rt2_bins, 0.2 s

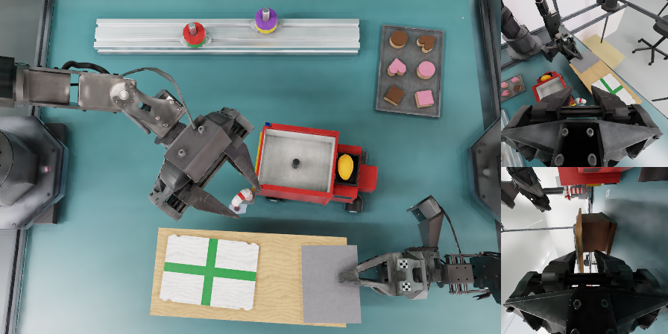R -173 -123 83, -4 100 -3, -1 -3 -100, 39. L -74 25 206, -49 -64 -59, -79 61 0, 41. Camera -167 -9 796, 23 4 -97, 1 -100 -4

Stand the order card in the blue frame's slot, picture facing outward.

0 128 129 128 129 129 128 125 128 128 128 128 128 128 118
